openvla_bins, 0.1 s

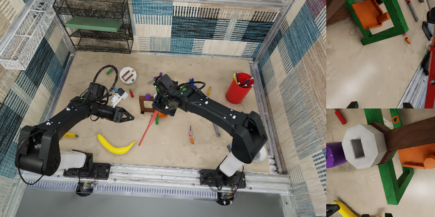R -22 -4 900, -39 16 91, 83 48 28, 14. L -154 41 909, 81 25 53, 53 6 -84, 41. Camera 946, 2 -49 -87

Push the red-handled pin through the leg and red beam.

139 128 125 124 132 134 0 126 125 134 132 119 129 117
